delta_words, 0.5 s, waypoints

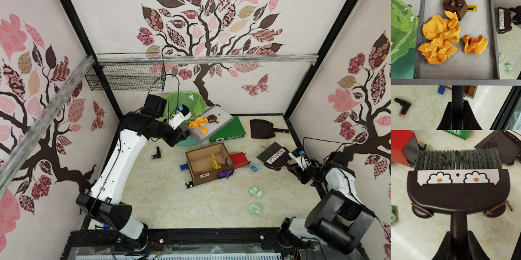R 450 765 403, -34 73 60, 80 -10 59, 22. L -59 562 440, 55 76 35, 63 -10 -77, 12. Camera 889, -1 76 64, 100 1 0

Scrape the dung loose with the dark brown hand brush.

R right 46 down 40 near 21 tipaway 3 cw 16 tipleft 5 close 22 L right 20 up 35 away 58 tipaway 7 ccw 21 tipleft 1 close 12
